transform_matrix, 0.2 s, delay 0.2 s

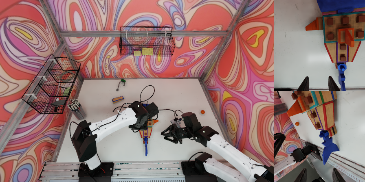R 151 -99 136, 9 80 -60, -36 -53 -77, 39. L 203 60 154, 20 6 -98, -8 -99 -8, 30. Camera -116 69 891, 63 -1 -78, -1 -100 0
right matrix: 0.930 -0.356 0.090 0.151 -0.282 -0.533 0.798 -0.099 -0.236 -0.767 -0.596 0.136; gripper: 0.039
left matrix: 0.977 -0.083 0.197 0.203 -0.097 -0.993 0.061 0.060 0.191 -0.078 -0.978 0.154; gripper: 0.030

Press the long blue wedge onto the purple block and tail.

left matrix: 0.895 -0.439 0.083 0.315 -0.445 -0.891 0.087 0.138 0.036 -0.115 -0.993 0.162; gripper: 0.042
